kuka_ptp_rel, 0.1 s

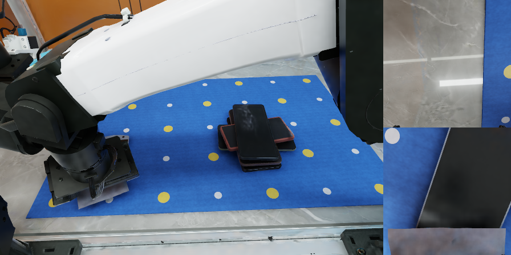R joints 81 134 113 -54 14 55, 124 191 40, 28 19 -94, 41 -91 -6, 78. L joints 14 91 69 -65 2 18, 285 372 107, 8 -1 -100, -7 -100 0, 77. Camera -108 26 392, 72 0 -70, -3 -100 -3

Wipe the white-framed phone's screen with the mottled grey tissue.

R: PTP_REL {A1 0.00, A2 -0.11, A3 -0.34, A4 0.29, A5 -0.08, A6 -0.01}
R: GRIP(66.8)
L: GRIP(75.9)
